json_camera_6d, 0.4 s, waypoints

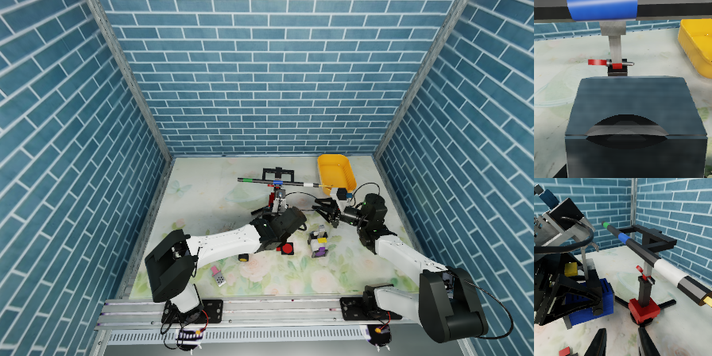R 179 96 786, -90 -27 35, 43 -70 57, 27. L 45 122 821, 8 -30 95, 99 8 -5, 67. Camera 877, 1 -64 -77
{"right": {"position": [0.179, 0.096, 0.786], "rotation": [-0.092, -0.665, -0.741, 0.433, -0.697, 0.572], "gripper": 0.027}, "left": {"position": [0.045, 0.122, 0.821], "rotation": [0.064, -0.949, -0.309, 0.995, 0.084, -0.054], "gripper": 0.067}}

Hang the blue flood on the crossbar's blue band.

{"right": {"position": [0.180, 0.099, 0.785], "rotation": [-0.088, -0.668, -0.739, 0.429, -0.695, 0.577], "gripper": 0.027}, "left": {"position": [0.040, 0.106, 0.813], "rotation": [0.042, -0.937, -0.347, 0.997, 0.062, -0.047], "gripper": 0.026}}
